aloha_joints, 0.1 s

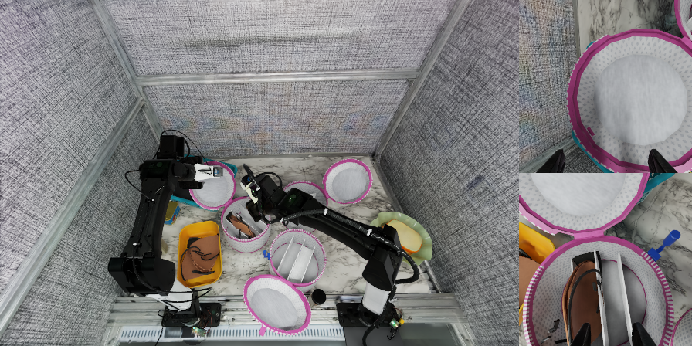R joints 53 106 98 -40 4 10, 316 91 218, 46 48 -75, 67 -74 -5, 28. L joints 1 91 103 -63 11 90, 404 279 300, 61 -19 -77, -79 -1 -62, 61. Camera -104 47 903, 64 2 -77, 0 -100 -2
[0.014, 1.596, 1.796, -1.101, 0.187, 1.572, 0.67, 0.931, 1.851, 1.718, -0.698, 0.069, 0.170, 0.31]

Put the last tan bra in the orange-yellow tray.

[-0.133, 1.635, 1.749, -1.318, 0.231, 1.738, 0.68, 0.866, 1.865, 1.725, -0.774, 0.115, 0.237, 0.30]
